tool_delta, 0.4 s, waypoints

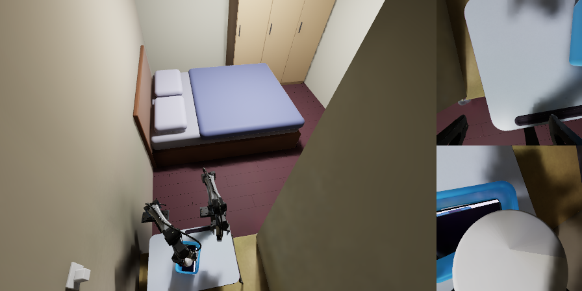R -218 1407 314, 14 94 -32, -25 -28 -93, 53. L 16 1425 481, 4 93 -36, -100 6 5, 87. Camera 1604, 0 74 67, 100 0 0

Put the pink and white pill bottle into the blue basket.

R508480517511479478490 L489512505492496502499
